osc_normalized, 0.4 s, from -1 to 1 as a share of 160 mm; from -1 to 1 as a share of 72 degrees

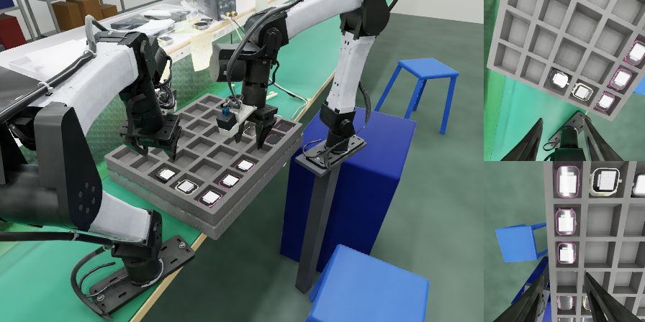R 64 -21 140, -8 21 -97, 97 26 -3, 54. L 125 179 168, 17 -17 -97, -78 -62 -3, 55. Camera -402 403 581, 59 -51 -62, -65 -76 0

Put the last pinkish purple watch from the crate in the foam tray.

[-0.002, 0.003, 0.002, 0.000, 0.003, 0.001, -0.19, 0.000, 0.000, 0.000, 0.000, 0.000, 0.000, -0.20]
